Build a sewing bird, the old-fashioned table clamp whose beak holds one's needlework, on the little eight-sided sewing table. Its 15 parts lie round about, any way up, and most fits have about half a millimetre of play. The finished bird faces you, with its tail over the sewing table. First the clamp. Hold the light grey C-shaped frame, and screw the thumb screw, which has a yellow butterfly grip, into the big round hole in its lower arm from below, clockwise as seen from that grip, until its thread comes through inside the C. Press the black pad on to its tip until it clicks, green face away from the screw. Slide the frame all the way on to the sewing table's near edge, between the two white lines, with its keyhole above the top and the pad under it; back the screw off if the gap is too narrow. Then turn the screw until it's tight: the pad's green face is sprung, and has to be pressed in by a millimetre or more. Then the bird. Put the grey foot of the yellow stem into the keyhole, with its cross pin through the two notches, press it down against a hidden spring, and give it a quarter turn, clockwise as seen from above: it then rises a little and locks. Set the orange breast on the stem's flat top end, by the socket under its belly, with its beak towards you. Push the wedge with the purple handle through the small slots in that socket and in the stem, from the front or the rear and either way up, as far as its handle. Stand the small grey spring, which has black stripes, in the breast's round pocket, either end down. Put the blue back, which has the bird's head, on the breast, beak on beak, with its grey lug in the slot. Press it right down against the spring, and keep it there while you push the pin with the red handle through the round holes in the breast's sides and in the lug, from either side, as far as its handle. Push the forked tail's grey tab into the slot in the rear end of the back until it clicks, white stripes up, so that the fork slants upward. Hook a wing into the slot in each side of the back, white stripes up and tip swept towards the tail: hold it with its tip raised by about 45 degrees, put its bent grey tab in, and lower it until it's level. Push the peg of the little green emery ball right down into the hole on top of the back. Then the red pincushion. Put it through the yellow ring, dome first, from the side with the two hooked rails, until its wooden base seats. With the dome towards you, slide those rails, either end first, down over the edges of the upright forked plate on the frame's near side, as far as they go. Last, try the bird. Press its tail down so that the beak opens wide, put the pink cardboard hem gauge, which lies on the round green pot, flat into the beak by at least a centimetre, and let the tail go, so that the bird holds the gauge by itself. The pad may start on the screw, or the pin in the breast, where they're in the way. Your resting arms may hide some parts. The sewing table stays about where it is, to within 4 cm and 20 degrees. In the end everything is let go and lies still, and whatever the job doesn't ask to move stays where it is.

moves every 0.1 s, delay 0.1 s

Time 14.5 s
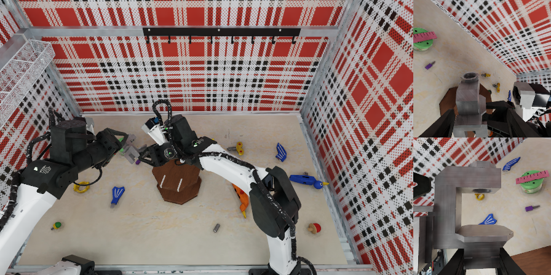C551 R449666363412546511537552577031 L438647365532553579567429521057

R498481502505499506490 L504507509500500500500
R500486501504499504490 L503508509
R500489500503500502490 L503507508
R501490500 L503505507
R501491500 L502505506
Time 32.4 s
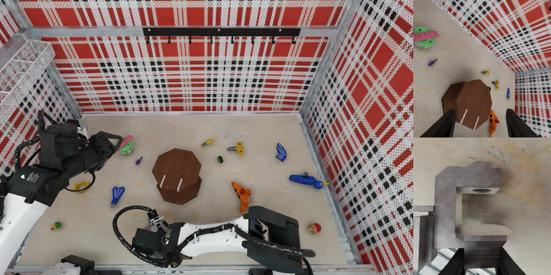C551 R467714305473593526585510552030 L436644359532552579567429520055

R517521504502502492490
R517520504502502492490
R518519503501502491490
R518518503501502491490
R518518503501502491490
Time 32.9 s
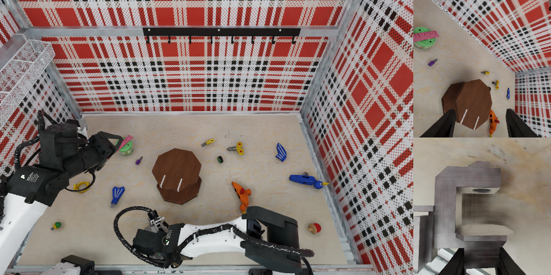C551 R467715305472592527585511552030 L436644359532552579567429520055

R518518503501501491490
R518518503501501491490
R518518503501502491490
R518518503501502491490
R519518503501502491490
R519518503501501491490
R519518503501501490490
R519518503501501490490
R518517503501502491490
R518517503501502491490
R519518503501502491490
R518517503501501490490
R518517503501501491490
R518517503501502491490
R518517503501502491490
R518517503501502491490
R518517503501501491490
R518517503501501491490
R518517503501501491490
R518517503501502491490
R518517503501502491490
R518516503501502491490
R517514503501501492490
R516513503502501492490
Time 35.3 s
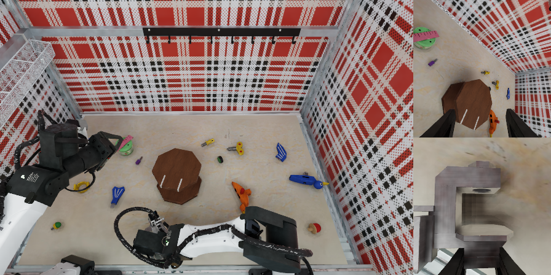C551 R467716305474593526585509552030 L436644359532552579567429520055

R516513503502501492490
R515512503501502492490
R515512503501501492490
R515512502501501492490
R515511502501501493490
R515511502501501493490
R515511502501501493490
R515511502501501493490
R515511502501501493490
R514510502501501493490
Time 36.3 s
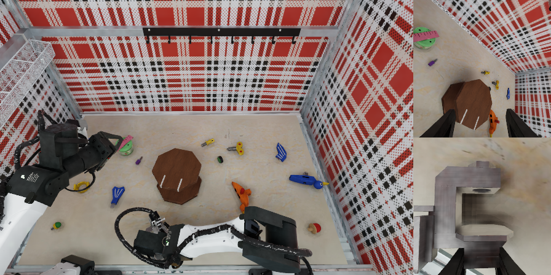C551 R469717306475593527585508552030 L436644359532552579567429520055

R511508502501501494490
R507505502501501496490
R504502501
R504502501
R502501500500500499490
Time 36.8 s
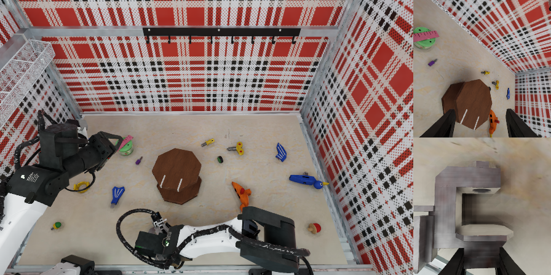C551 R470718306479594528586504551030 L436644359532552579567429520055

R500500499499500500490
R500500499499500500520
R500500499499500500520
R500500499499500500518
hold
R501501499
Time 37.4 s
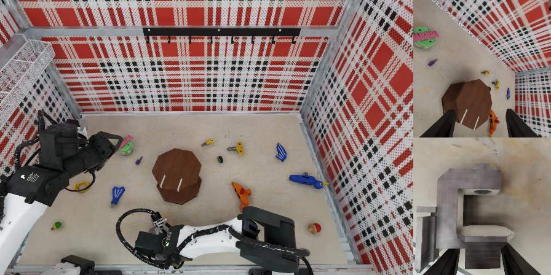C551 R470718306478593528586505551049 L436644359532552579567429520055

R502501499
R504493496
R507485494499500498500
R509478492
R510471491
R506475493
R505483493
R504492495
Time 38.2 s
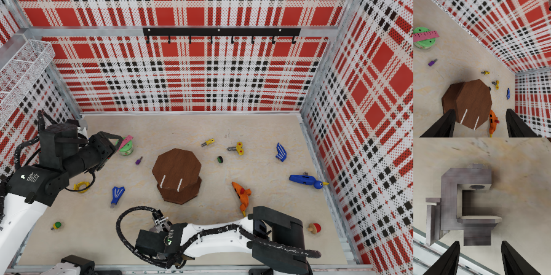C551 R472712305479594528586504551049 L436644359532552579567429520055

R503495495
R502494496
R501494496
R501494496
R500494496
R500494496
R500494496
R500494496
R500494496
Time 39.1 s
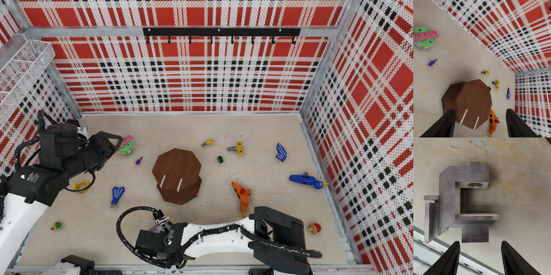C551 R473712305480594528586503551049 L436644359532552579567429520055

R500494496
R500494498
R500496499
R500497500
R499498500
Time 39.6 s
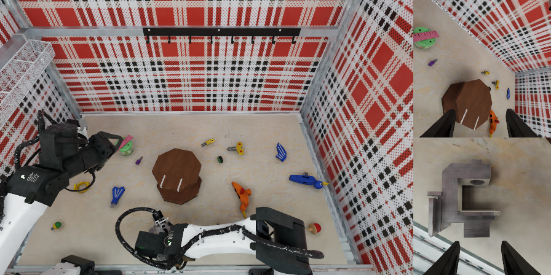C551 R473711304480594528586503551049 L436644359532552579567429520055

R499498500
R499498500
R499498500
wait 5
R511490507500508501496
R521481513499515503500
R539467524498527505489
R554460534497536505491
R565465543495543504493
R569473546494545502500
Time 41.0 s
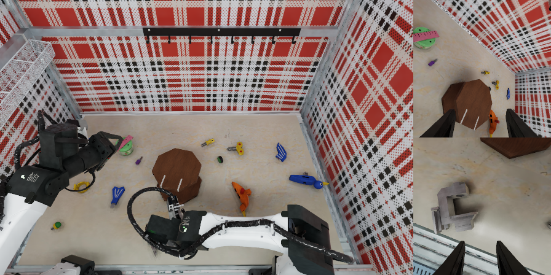C551 R484694314477592532596516522036 L436644359532552579567429520055

R564488554493544502500
R557497560492543502500
R546506566493540504500
R536511568493537506500
R529519569493534507500
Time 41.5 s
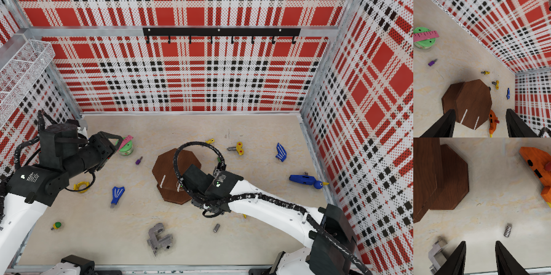C551 R507689341493593537590522463035 L436644359532552579567429520055

R525522571493533508500
R523521573494533510500
R522518575496534511500
R523519576496534511500
R524520575496534510500
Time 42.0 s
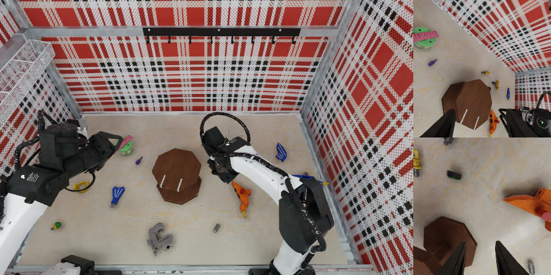C551 R520693372501594534560527425035 L436644359532552579567429520055

R525522574495535510500
R527524571493535509500
R527528563492534509500
R527532555491531508500
R520539531490522506500
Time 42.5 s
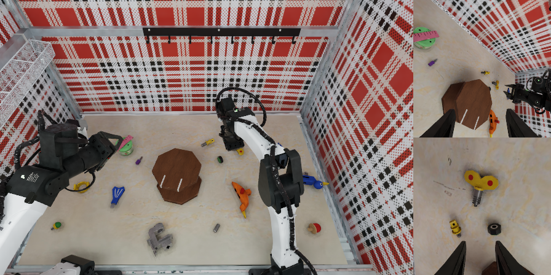C551 R530696406504594535517534407035 L436644359532552579567429520055

R512544513490513504500
R506544497490506502500
R503539497492503501500
R501533497494501501500
R500530497494500501500
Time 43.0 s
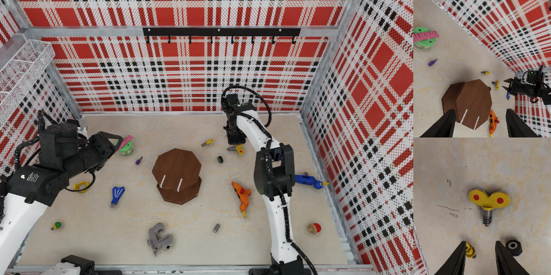C551 R534702410505595531506531405035 L436644359532552579567429520055

R500529497494500501500
R501527497494500500500
R501527497494500500500
R501527497494500500500
R501526497495500500500
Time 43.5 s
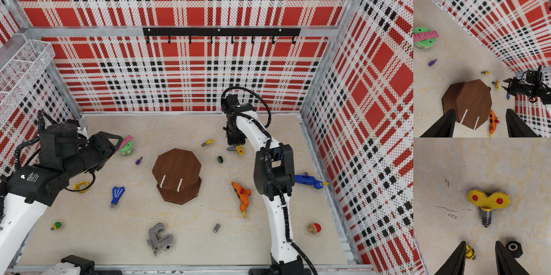C551 R534703410505595530505530405035 L436644359532552579567429520055

R501525497495500500500
R501525497495500500500
R502525497494500500500
R502525497494500500500
R502525497494500500500
R501525496494499500500
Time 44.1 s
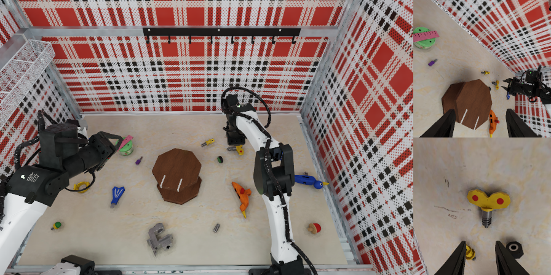C551 R534703410505595530505530405035 L436644359532552579567429520055

R501524496495499500500
R500521497495500500500
R501517497496500501500
R501516497496500501500
R500515497496500500500
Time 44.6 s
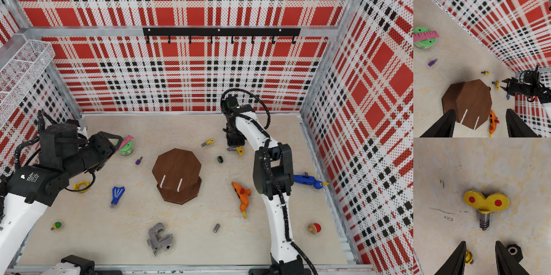C551 R534705410505596529505528404035 L436644359532552579567429520055

R501515498497500500500
R501515498497500500500
R501515498497500500500
R501515498497500500500
R501515498497500500500
R501515497497500500500
R501512497497499500500
R501507498
R501502500
hold
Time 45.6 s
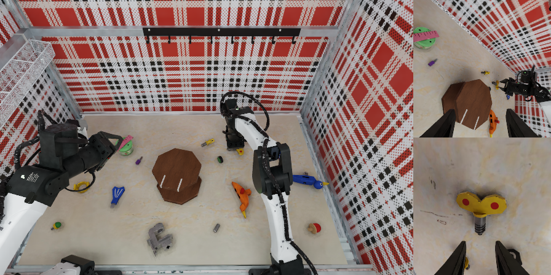C551 R533709409505596526506526404035 L436644359532552579567429520055

hold
R502509503499500501500
R503516505498500501500
R504520506
R503515506
R501508506
R500504507502499501500
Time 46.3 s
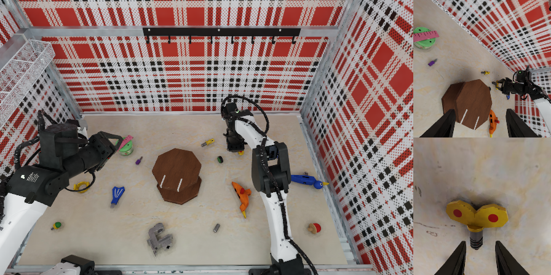C551 R534716410505597523504523403035 L436644359532552579567429520055

R500505506
R501509504
R502510503
R502511502
R502511502
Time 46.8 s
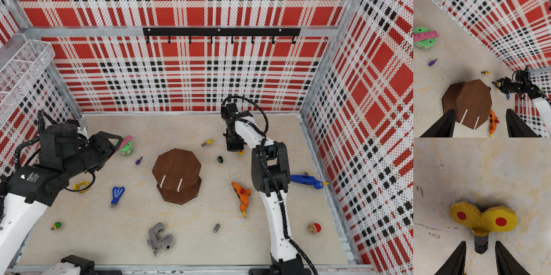C551 R534718412504597525504525403035 L436644359532552579567429520055

R502508501
R502505501
R502503500
R502502500
R502502500
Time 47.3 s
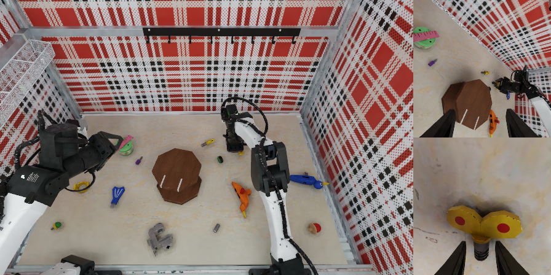C551 R534719412504597525504525403035 L436644359532552579567429520055

R502502499
R502502499
R502502500
R502502500
R502502500
R502501500
R502501500
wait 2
R501501499499499500465
R501501499499499500465
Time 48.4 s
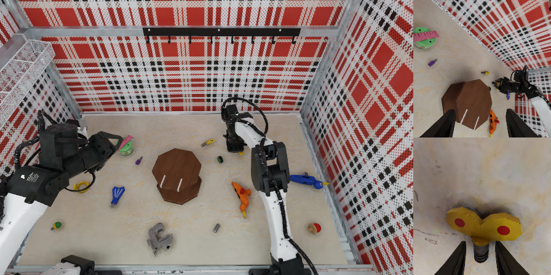C551 R534720412504597525505525403018 L436644359532552579567429520055

R501500500499499500483
R501500499499499500483
R501500500500499500483
hold
hold
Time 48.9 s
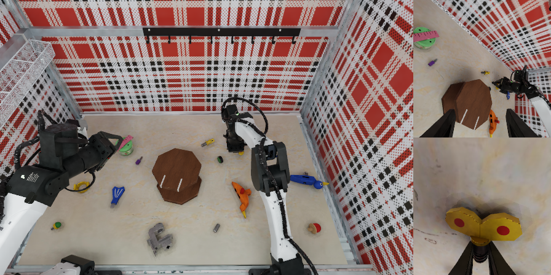C551 R534720412503597525505525403018 L436644359532552579567429520055

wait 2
R501491499 L515501504501509498500
R500481499 L530502508503517496500
R500463492501494498490 L554503514507530492492
R498445487504488496490 L571504517510540488492
R497433476508476493490 L583504518511547486490
R495420467513467490490 L589499516514552484494
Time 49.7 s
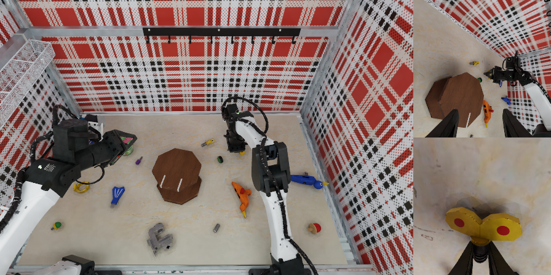C551 R536715408504597522515521403018 L452648366559547566563422500046

R493415464517460488490 L590493512516554482491
R488418469520456487490 L589487509518554481494
R488424472520455486490 L588479508520554479500
R491430472519455485490 L586475506521554478500
R492432471519455485490 L582478502520552479500
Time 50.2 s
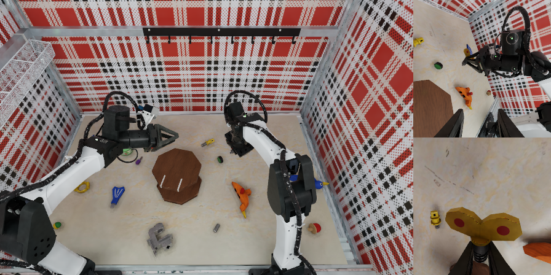C551 R533691390500593536563528427018 L486654377594526520532414462038

R492431469519455485490 L578484498518551480500
R491430467519455486490 L561487489514538485500
R490430465519454486490 L544490482510525490500
R490437464516456487490 L526492479505514494500
R490443463514458487490 L519490485505508495500
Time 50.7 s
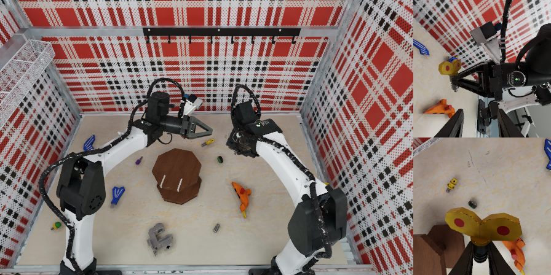C551 R531668377491585551594524476018 L510652377598510482499417444038

R491455468511465489490 L513494493503505497500
R491462473510471492490 L508499496501504498500
R492470483508481496490 L505501498500503499500
R493474490507488499490 L504503497500503499500
R493477495507493501490 L504503497499503499500
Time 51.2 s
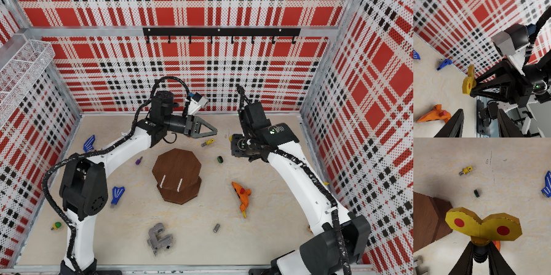C551 R531661368485585551599513508018 L512649376598509481496419441038

R493476497507496502490 L504503497499503499500
R493475499508497503490 L504503497499503500500
R493475499508498504490 L504504497499503500500
R494475500508498504490 L504505497499503500500
R494475500508498504490 L504505496499503500500
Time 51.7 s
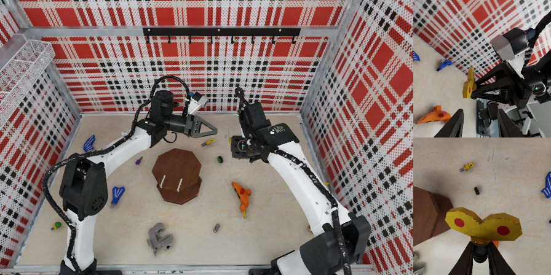C551 R531662368485585550599512510018 L512649377598508481495420441038

R494475500508498504490 L504505496499503500500
R494475500508499504490 L504505496499503500500
R494475500508499504490 L504505496499503500500
R494477500507499504490 L504505497499503500500
R495480500506499503490 L503505497
R495482500506499503490 L502502498
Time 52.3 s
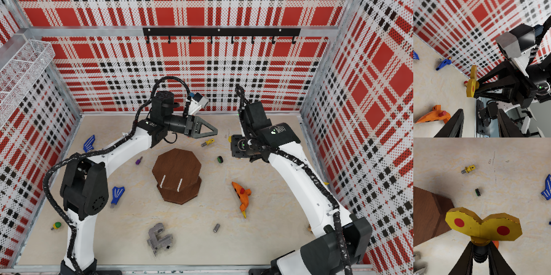C551 R530660368484584551599512511018 L513650376598508480495419442038

R495483499506499503490 L501499498
R496484499505499503490 L501499498
R496484499505499503490 L501499498
R496484499505499503490 L501499498
R496484499506499503490 L501499498
R496484499506500503490 L501499498
R496485500505500503490 L501499498
R497488501504500502490 L501499499
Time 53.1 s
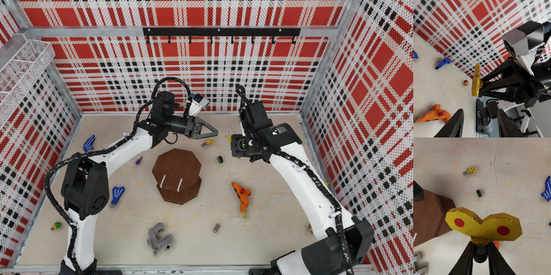C551 R530658367483583553598513512018 L513650376597508479494419442038

R497489502504500502490 L501499499
R497489502504500502490
R497490502504500502490
R497490502504500502490
R497489502504500502490 L508500499
R497490502504500502490 L515500498499501499500
R497490502504500502490 L519501497
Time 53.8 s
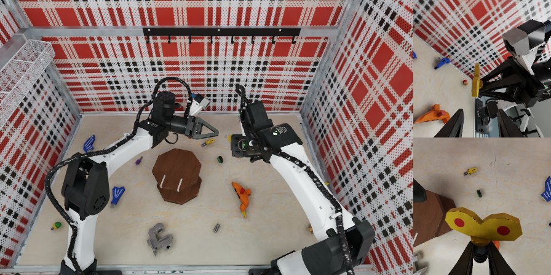C551 R530658367483583553598513512018 L515650375597508477493419442038

R497490502504500502490 L518502498
R497490502504500502490 L512500501
R497490502504500502490 L509498504
R497490502504500502490 L508498505
R498490502503500502490 L509499504
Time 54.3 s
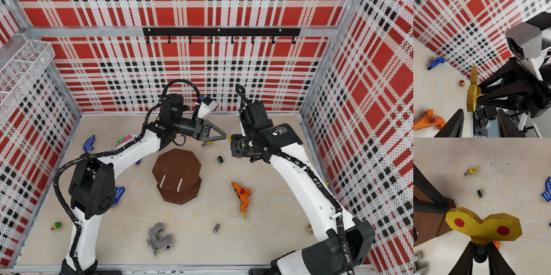C551 R529657367482583553598513512018 L520650373597507475491419443038

R499493502503500502490 L509501503
R499496502 L509502503
L508501504
L506501505
R500502501 L503500505
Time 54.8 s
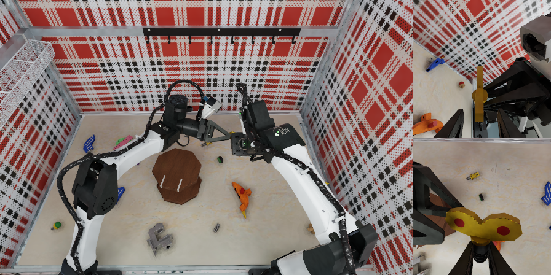C551 R529655367481581556598514513018 L523651372597507475491419443038

R500502501 L501500505
R500503501 L501500505
R500503501 L501500505
R500503501 L501500505
R500503500 L501500505
R500503500 L501500505
R500503500 L501500504
R501503500 L500501503
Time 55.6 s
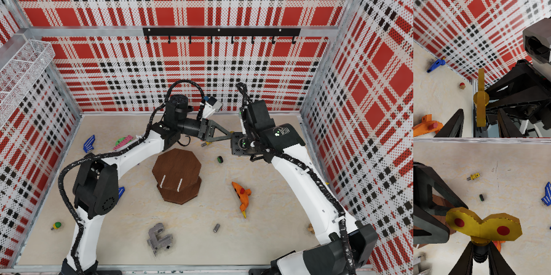C551 R529655367481580556598514513018 L524651373597507477492418443038

R501503500
R501503500
R500503500
R501503500
R501503500
R501503500
R501503500
R501503500
R500503500
R500503500
R500503500
R501503500
R501503500
R500503500
R500503500
R500503500 L500501499500501500463
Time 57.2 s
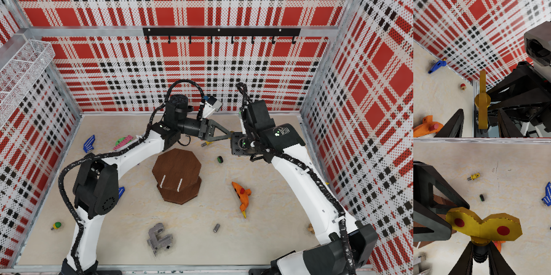C551 R529655367480580556598515513018 L524651374597507477492419442038

R501503500 L500501500500501500463
R500503500 L500500499500501500486
R500502500 L500501501499500501494
R500502500 L501501500499500501494
R500502500 L501501500499500501494
R500502500
R500502500
R500502500
R500502500
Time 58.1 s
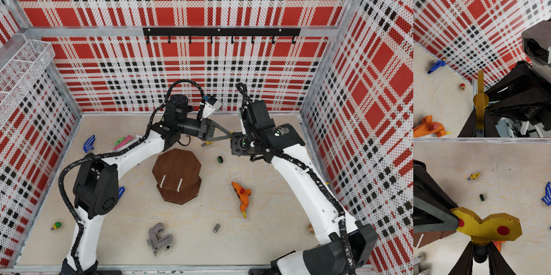C551 R529655367481581556598515513018 L524651373597507477492419442008

R500502500
R500502500
R500502500
R500502500
hold
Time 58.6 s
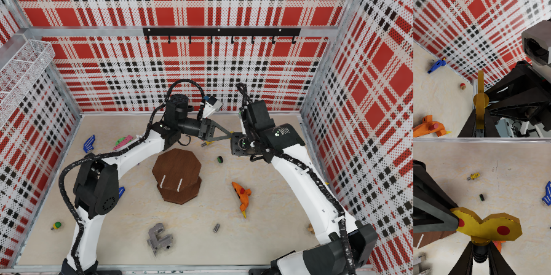C551 R529655367481581556598515513018 L524651373597507476492419442008

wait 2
R500501500499500499514
R500501500499500499514
R500501500499500499512
L499497500
L499493499503500498493
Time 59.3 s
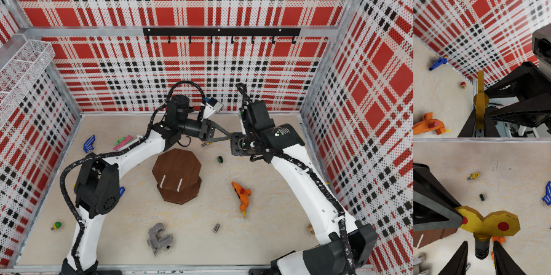C551 R529655367481581556598515512031 L524653374597508477494417445008

L499493498504501498493
R503492494 L499493498504501498493
R505484488 L499493498504501498493
R506476482 L499493498504501497493
R508475478 L499492498504501497493
R507483480 L499492498504501497493
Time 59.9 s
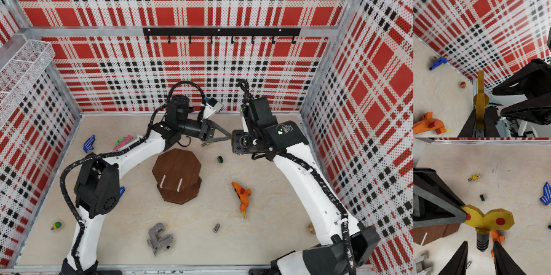C551 R529649366480580556598515513031 L524653374597509477495416445008

R505492483 L499493498504501498493
R504498487 L499493498504501498493
R503499490 L499493498504501498493
R502498492 L499493498504501498493
R502497493 L499493498504501498493
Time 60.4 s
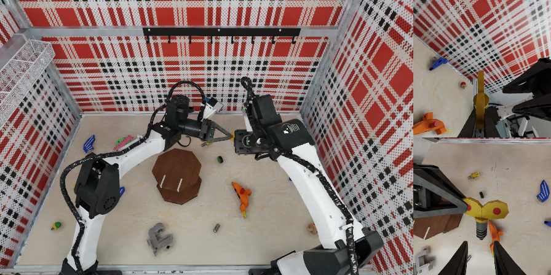C551 R530648363481581555598515512031 L524653374597509477494417445008

R502497493 L499493498503501498493
R502497493 L499494498502501498493
R502497493 L499494498
R501496493 L499494498
R501497493 L500494497
R501497493 L500494497
R502496494 L499495498
R502496494 L499495498
R502496494 L499495498
R502496494 L499495498
R502496494 L499495498
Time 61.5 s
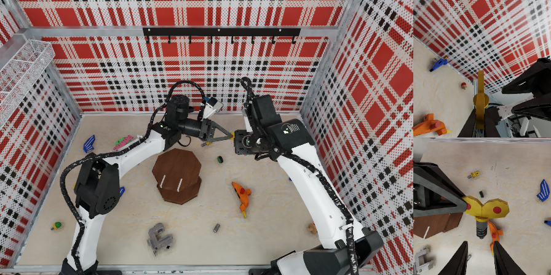C551 R530648363481582555598514512031 L524652374597508477494418444008

R502496494 L499495498
R501496496 L499495498
R500497498 L499495498
L499495498
L499496497
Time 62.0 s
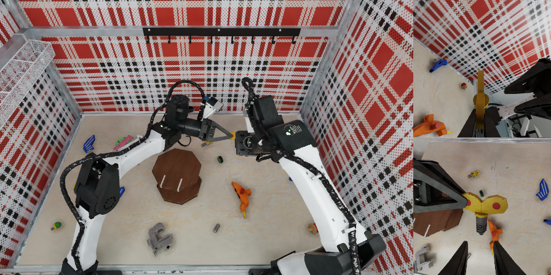C551 R531647362481581555598515513031 L524652374597508477493418443008

L499497498
L499498498
L499498498
L499498498
L499498498
R512499509497507504494 L499502496506495500493
R524497517494513508494 L499505493513491500493
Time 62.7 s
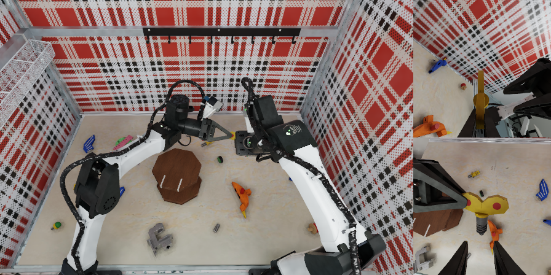C551 R531646362481581555598515512028 L524652374597507477493419442008

R526496520489523515500 L498510490525483500493
R521500517483529521500 L499505487536477500493
R501503503480532525500 L499501486545474501493
R489503492478535527500 L499498490550472502493
R483504484478536527500 L498499496551471505494
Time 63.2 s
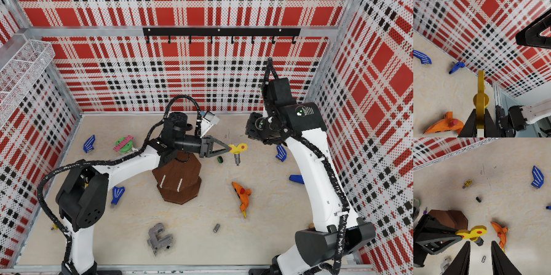C551 R538641369482583552590535475025 L523661365599516502511441420008

R481503482478535526500 L496503500551469508494
R484506484480530522500 L495505502550468512493
R487508488482525518500 L492505502549468514493
R492510492486517512500 L492497504547468517493
R495510495490510507500 L490489506546467519493
